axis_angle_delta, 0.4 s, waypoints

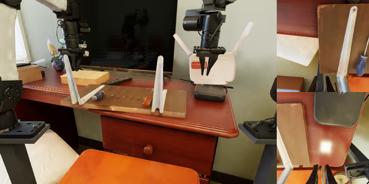R 200 -232 140, 4 0 -100, -26 -97 -1, 14. L 319 303 132, -1 1 -100, -24 -97 -1, 15. Camera -408 1 289, 94 2 -35, 2 -100 -1

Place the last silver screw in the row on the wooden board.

right position: -0.6 -0.9 -0.8; rotation: -0.19 0.92 0.34 2.8; gripper: 1.5
left position: 0.0 0.0 0.0; gripper: 1.5
